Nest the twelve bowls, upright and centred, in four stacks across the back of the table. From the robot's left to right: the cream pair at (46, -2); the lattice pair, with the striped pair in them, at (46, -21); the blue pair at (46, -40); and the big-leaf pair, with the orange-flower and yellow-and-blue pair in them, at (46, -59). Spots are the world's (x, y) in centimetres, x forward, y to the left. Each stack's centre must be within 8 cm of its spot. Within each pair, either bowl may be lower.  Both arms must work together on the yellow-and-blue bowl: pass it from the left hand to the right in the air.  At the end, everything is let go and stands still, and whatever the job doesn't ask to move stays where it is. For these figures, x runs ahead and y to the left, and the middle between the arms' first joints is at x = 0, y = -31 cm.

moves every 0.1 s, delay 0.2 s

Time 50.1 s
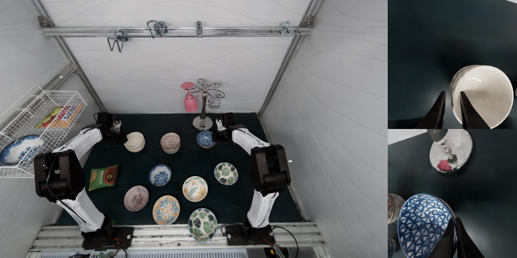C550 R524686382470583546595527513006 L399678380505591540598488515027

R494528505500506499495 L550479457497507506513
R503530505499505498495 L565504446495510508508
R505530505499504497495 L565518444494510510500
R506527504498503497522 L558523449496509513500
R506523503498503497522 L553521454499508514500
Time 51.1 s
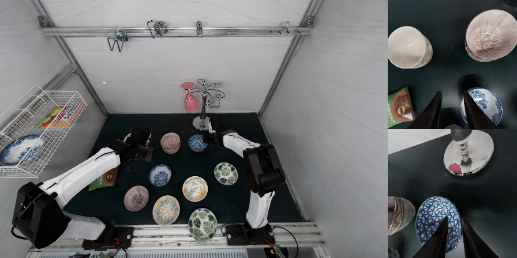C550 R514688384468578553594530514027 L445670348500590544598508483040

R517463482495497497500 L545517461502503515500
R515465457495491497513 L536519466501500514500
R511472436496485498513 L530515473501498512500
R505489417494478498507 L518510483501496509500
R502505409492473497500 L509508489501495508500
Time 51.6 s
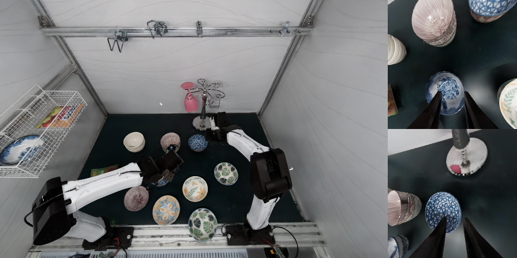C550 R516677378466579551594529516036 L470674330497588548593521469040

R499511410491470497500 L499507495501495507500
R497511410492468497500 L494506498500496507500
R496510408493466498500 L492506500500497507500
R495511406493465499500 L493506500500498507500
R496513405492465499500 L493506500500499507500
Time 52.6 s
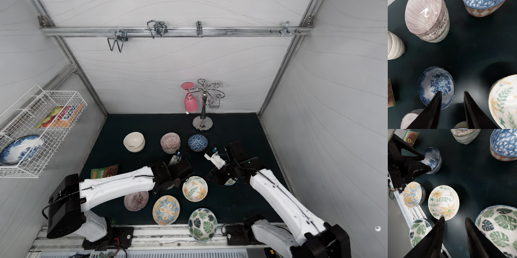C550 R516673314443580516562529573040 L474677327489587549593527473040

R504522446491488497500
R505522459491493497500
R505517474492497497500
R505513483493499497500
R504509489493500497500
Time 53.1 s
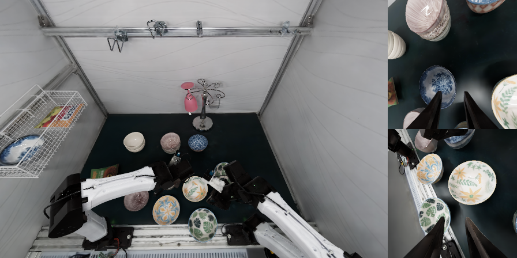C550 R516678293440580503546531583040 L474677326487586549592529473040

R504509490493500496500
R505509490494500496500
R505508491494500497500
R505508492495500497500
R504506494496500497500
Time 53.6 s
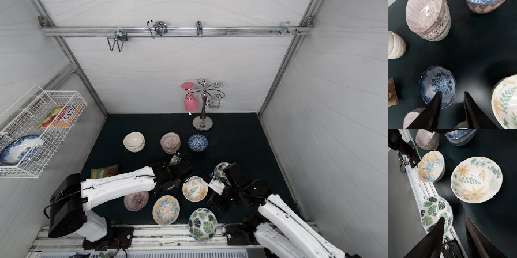C550 R515679291440580502546532583040 L474677326487586549592528473040

R503503496
R501502498
hold
hold
hold
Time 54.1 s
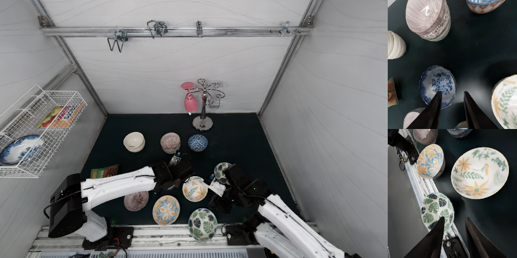C550 R517680289442581499547534582040 L474677326487586549592528473040

L492490502501499498531
L483480504501499498531
L461474508502498495517
L440475512502496494500
L422482513501494493500
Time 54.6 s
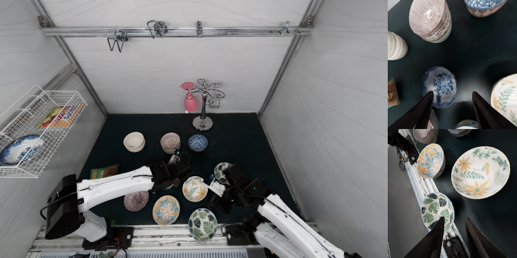C550 R517680289442582499547534582040 L472673327489586550593527474070

L421487512500495491500
L425492513501497490500
L429495513501499488500
L433499514502501488500
L437500515502503488500
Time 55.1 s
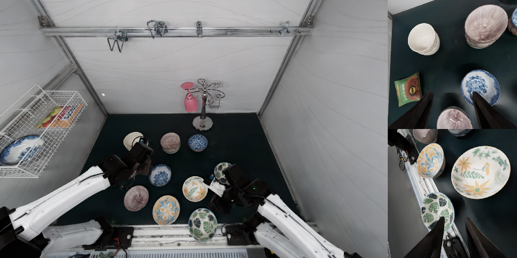C550 R517680289442582499547534582040 L438662334491584553598516490070

L449502515502506490500
L461501514502508491500
L478502512502510493500
L489501511502511494500
L500501509502510495500
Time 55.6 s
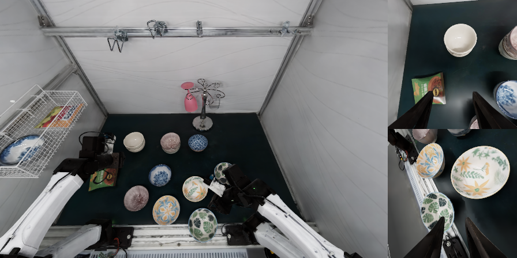C550 R517680289442582499547534582040 L408660339494584554600506502070

L505498509503508496500
L508496508504506497500
L507495508504504497500
L505496508504503497500
L505496508504503497500
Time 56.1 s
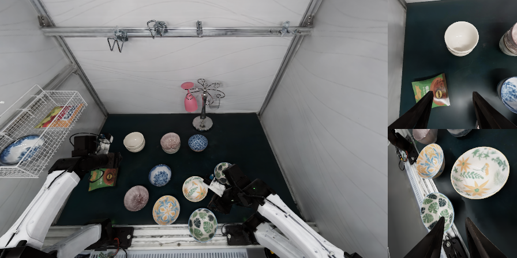C550 R517680289442582499547534582040 L405662340499585553600504495070

L504497507503502497500
L502498504
L501500502
hold
hold
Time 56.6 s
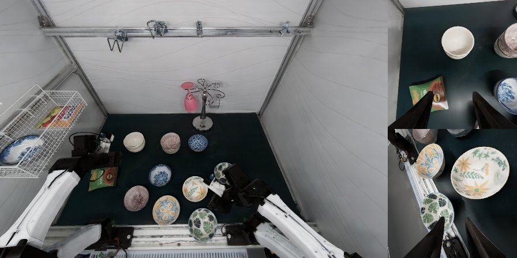C550 R517680289442582499547534582040 L407661341503583556600501493070

hold
hold
R497506500
R494512499
R492523496
R490530494
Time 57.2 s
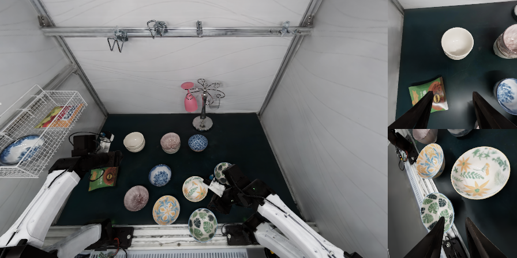C550 R516681289442582498546534582040 L407660342504583556600501493070

R491528496
R491523500503503502500
R491512505504503504500
R491508506504503504500
R493502506504502503460 L509501497499500501469
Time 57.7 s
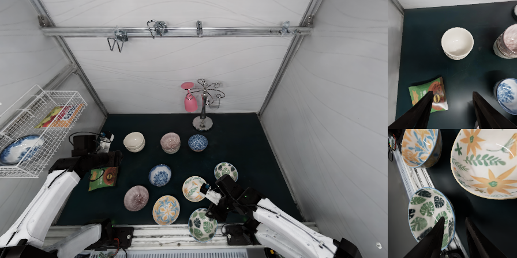C550 R515694284445583495546536581040 L407660342504583556600501493070

R495498506503502503460 L518501495499501502469
R496496506503502502483 L540508490498503505483
R497496504 L557515484498504507500
R497496504 L568521478497503509500
R497496504 L568524477497500511500
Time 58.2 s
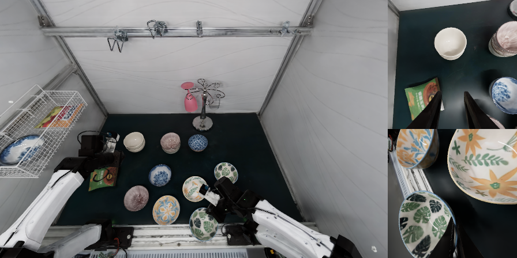C550 R514696284444583497547535581005 L416661341505583555599503487041

R497489504 L565522480497498513500
R498482503 L563524481497497515500
R501460510 L561518484499496514500
R503439517 L562512486501496513500
R511430533500503503496 L553509488502495511500
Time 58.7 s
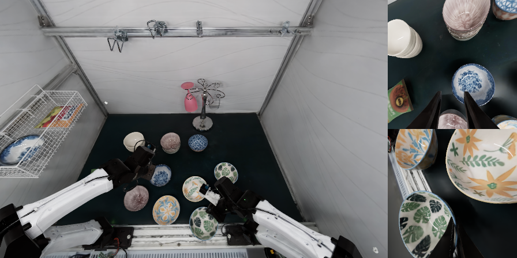C550 R514695285444583498548534581005 L451671331501588548594515470041

R520434539498504503496 L545509488502495509500
R531454543494506501496 L526507491502495507500
R534466543494505501496 L514505493502495506500
R533475547495506503496 L501502496502495506500
R532481551497508504496 L494500498502496506500
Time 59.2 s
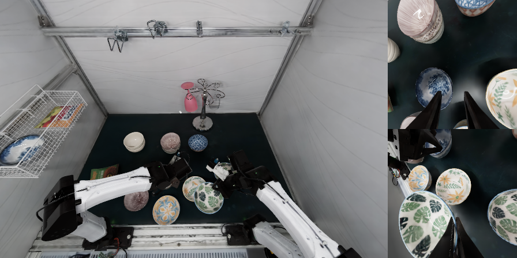C550 R521672306445583511561530573005 L476676326495588548592523467041

R530486556499510506496 L491500498502497506500
R530491561500512506496 L491500497502498505500
R530496565501513506496 L492500498502499505500
R530499569502514506496 L492500498502499505500
R529503571503515506496 L493500498501500505500
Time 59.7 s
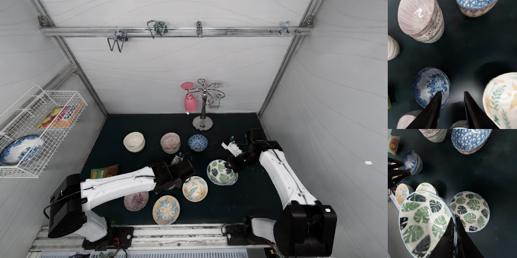C550 R537671331450585517575532558005 L477677326493587548593524471041

R529506571503515506496 L494501498501500504500
R525507564503513506496 L496501499
R523506557503511505496
R516502542503508505496
R510499531502506504496
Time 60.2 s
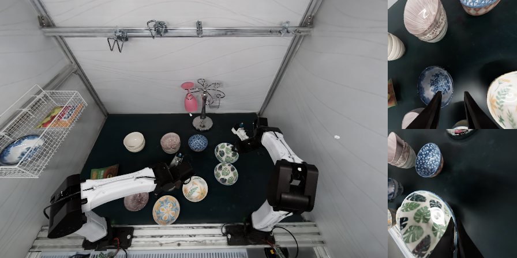C550 R550677358453584527584533543005 L475676325489586550592528472041

R505496518501503504496
R501494510501502504496
R500493505501501504496
R500493503501501504496
R500493503500501504496
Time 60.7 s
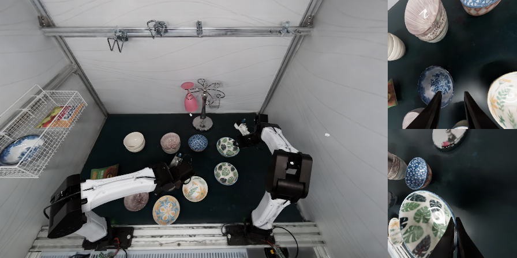C550 R553680367455583531586532539005 L475676326489586550592528472041

R500493503500500504496
R499494502500500504496
R497496501500500503496
R496499498499499503496
R497500498
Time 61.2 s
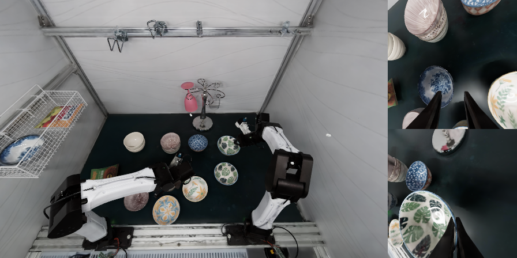C550 R554678368454582533586533538005 L475677325489586550592528472041

R498500498
hold
hold
hold
hold
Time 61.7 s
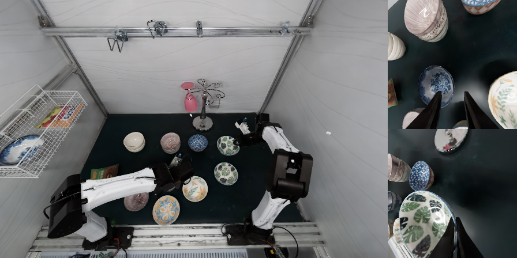C550 R553678367452582532585536538005 L475677325488586550592529472041

R504500509 L499508500
R508500518 L497517501
R517507538499500498496 L494529502
R524514551498500497496 L493536504
R521531542497500497495 L496530506
R515545524496500497495 L499522508501500496500
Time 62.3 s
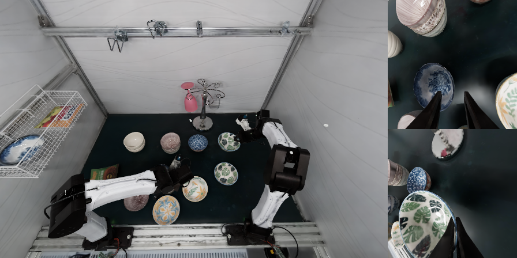C550 R556678376452582532585535538005 L473684324487586549591530471041

R507546504496499497496 L505508509502500495500
R504539500498499497495 L507501507501500495500
R504530500500500497496 L506498505501500497492
R504524500501500497495 L503499503500500498492
R504518500501500497523 L502499503500500498491
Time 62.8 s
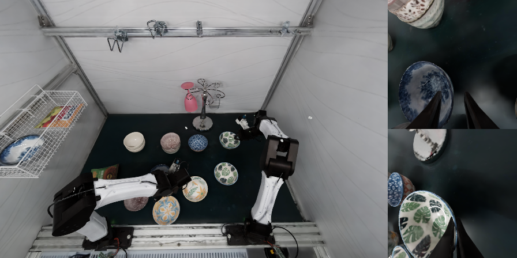C550 R560691385452583529585537537005 L471691325488586550591529472039

R503514499500500497523 L502498503500500498495
R503511498499500497517 L501499502499500499493
R503512496498500497500 L501499501499500499495
R506499497498500497500 L501499501499500500492
R509486498498500497500 L501498500500501500494
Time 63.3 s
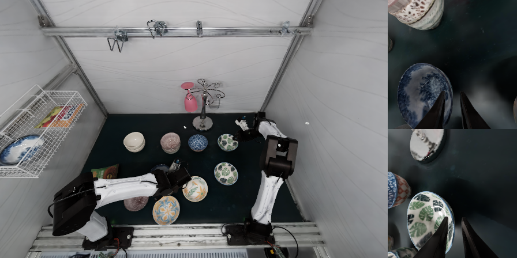C550 R560693386452582531585536538027 L471691326489586550592528472026

R514466493498501497500 L501498501500500500478
R517451488498502497500 L501498501500500500480
R509461458497506498513 L501498500500500499494
R499469432498510498513 L501498500
R490478413499513499507 L503489503500500500496
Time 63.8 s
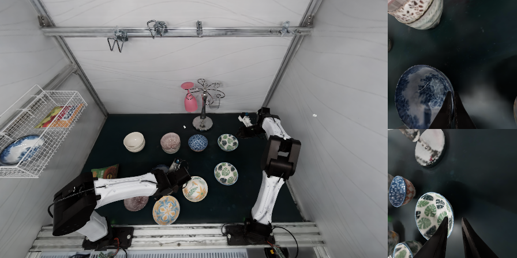C550 R564685387453582532586535537030 L472691326489586549592528471006

R491482418503516498500 L505481505500500500495
R495489429505518496500 L515461516501505500495
R497494433505519496500 L521447526502510501495
R499500443503517496500 L529440535502523502495
R501505450502515496500 L533440537502535503495
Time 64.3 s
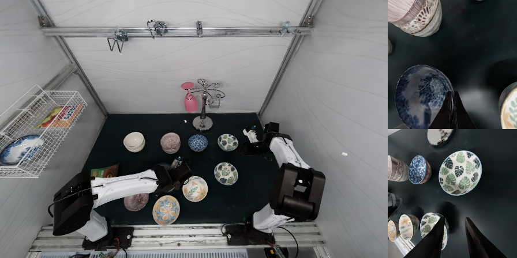C550 R558677352455581537589539523039 L476684328492587548592525469006

R504512465501511496500 L535452539501544505495
R505518473500508496500 L538461540500549506495
R507515486499505495500 L541475540500546505495
R508510494500504495500 L542485538501542504495
R508505500501503495500 L535495527501532503495
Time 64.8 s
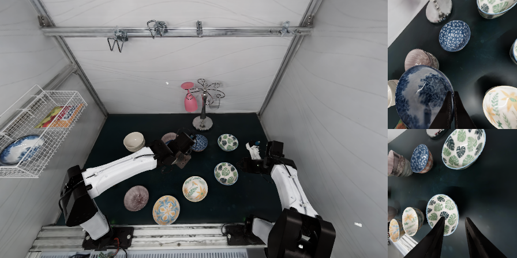C550 R555679335460580544591539512039 L488663345513587548574524437006

R508504499500503495500 L528499518501524501495
R507505498500503495500 L517498507502515500495
R507505498500503495500 L511493503503509498495
R506505498500503496500 L508489503503505497495
R505503499500502497500 L507488504504503497495
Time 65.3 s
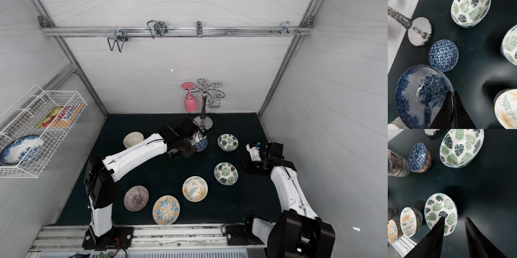C550 R555680334461581545592538511039 L497664354523589540549525417006

R503501500 L507488505504502496495
L507488506504502496495
L507488506504501496495
L506488506504501496495
L505491505503500497495
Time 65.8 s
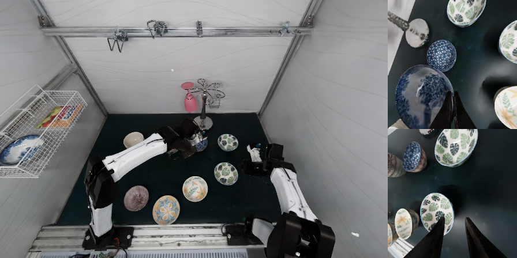C550 R557681334465582546593535509039 L497664353524589539546525415006

L503494503
L501496502
L500498501
hold
hold
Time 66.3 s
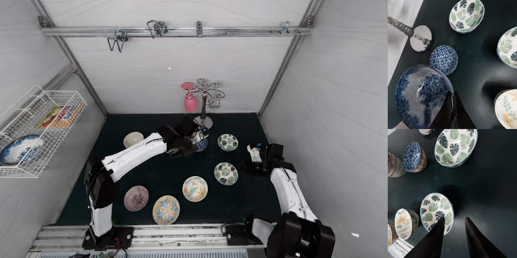C550 R557681334465582546593534509039 L499662355526587541546526415006

hold
R498502502 L505500504
R496505504500499500500 L511500509501500500495
R497505504 L526504521502500501495
R498504504 L536514529502500504495
R498503503 L537538529501500506495
R498504502 L530558524501499509495
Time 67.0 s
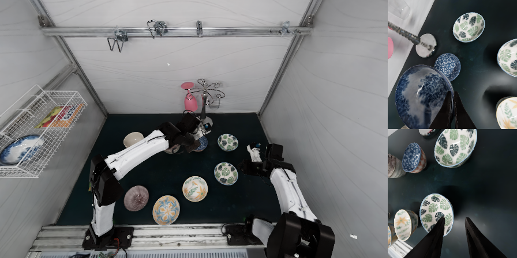C550 R557681334465581547593534509039 L504657360530584545548528417006

R498504501 L516564509499500509495
R498504501 L511557504500500506495
R498503501 L507540501501500503495
R499502500 L505531502502500502495
L505525501
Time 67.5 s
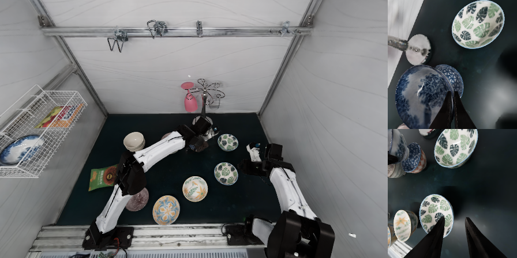C550 R557682335465582546593535510039 L513675368525586545547530417006

L503526499
L501524497501500503495
L500521497500500504495
L500517496500500504495
L501513497500500503495
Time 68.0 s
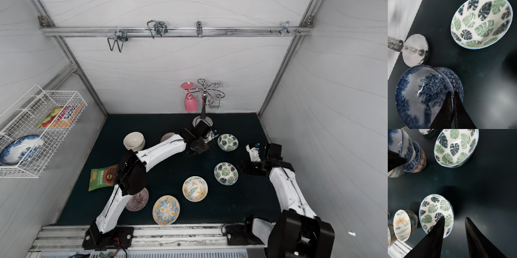C550 R556682335465582546593534510039 L514680370526584547547531418006

L501513496500500503495
L501513496500500504495
L500514496499500504495
L499513496499500503495
L498511497
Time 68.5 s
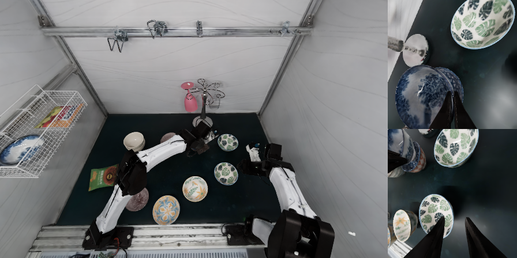C550 R556682335465582546593534510039 L515680370526584548547532418006

L497506499
hold
L500497502
L500497501
L500497501
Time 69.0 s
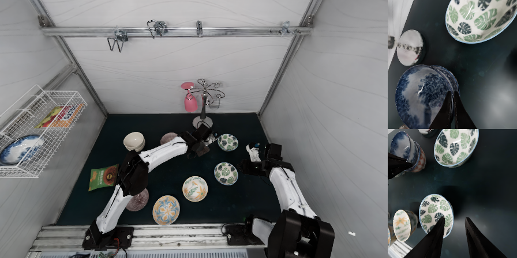C550 R556682335465582546593534510039 L514684369524585547546532418006

L500498501
L500498501
L501498500
L501498500
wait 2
R497505500 L500498500500500500523
R494510499 L501498500500500500523
R490520499 L502483498500501500517
R488525500 L502469495
R490523503 L496462483496501500500
R493519506503501499500 L488466469492502502500
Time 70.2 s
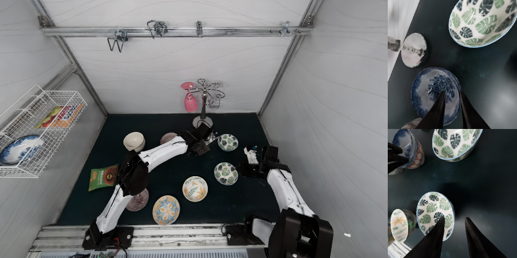C550 R554687333464583544593535510039 L515680370525583549547534419027

R497512509504501499500 L469485447485505502513
R498509509503501499500 L457491432481507498513
R500504508503501499461 L447497424477508495507
R500501507502501499461 L453496426476510490500
R501500505502500500483 L455499432474510487500
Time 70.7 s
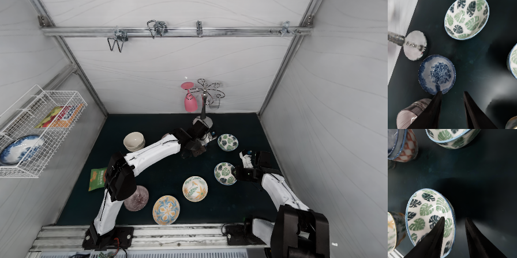C550 R551695333464583544593535510028 L507671357526588540543527414039

R500499504 L455504432472511487500
R500499504 L455507429471512487500
R500499504 L456506424471513488500
R500492506 L456507422472513489500
R500484508 L455509421472513489500
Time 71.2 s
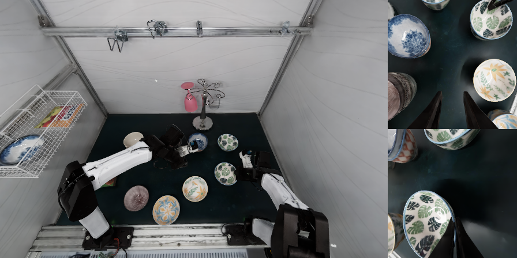C550 R551695333465583544593535509005 L487670334539591513537498407039

R503468522 L460511427476511491500
R506451535502500500496 L464511434478510493500
R509442552 L475510447483508494500
R510445557502501500496 L481509457487506495500
R509462551 L488506468489504497500
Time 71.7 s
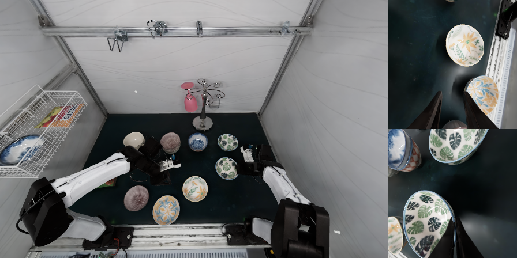C550 R553687341466582545594534509005 L470674314548587490526475407039

R507474542497502502496 L493502475491502497500
R504485528497501502496 L496500481491501498500
R502488520497501502496 L496500482491501498500
R500490510 L496500482491501498500
R499489505 L496500482491501498500
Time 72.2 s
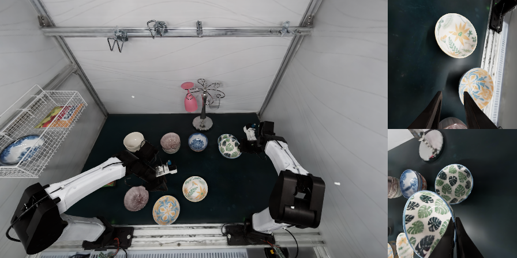C550 R557676361467582546594533508005 L467675309549586485522472407039

R498489501 L496501484492501499500
R498489501 L497500488494500500500
R498488502 L498500493497500500500
R498488502 L499500496
R499489502
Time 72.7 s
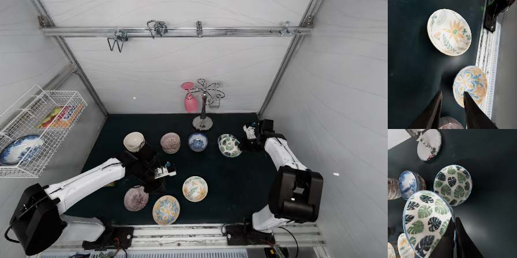C550 R558677362466583545594534507005 L466675305550584479521465409039

R498492501
R498495500
R498496500
R498496500
R498496501
